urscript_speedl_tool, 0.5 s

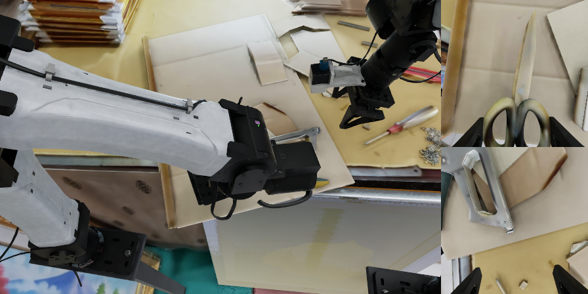R 218 469 373, -31 95 3, 1 -3 100, 78. L -34 486 237, -19 88 44, 94 3 34, 69. Camera 562, -6 85 53, 100 7 0

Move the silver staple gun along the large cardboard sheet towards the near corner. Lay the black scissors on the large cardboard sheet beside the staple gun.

speedl(in_tool([-0.127, 0.059, -0.035, -0.14, 0.12, 0.19]), a=5) # right
rq_move(99) # right
speedl(in_tool([-0.100, 0.059, 0.006, -0.09, 0.02, 0.16]), a=5) # left
rq_move(179) # left
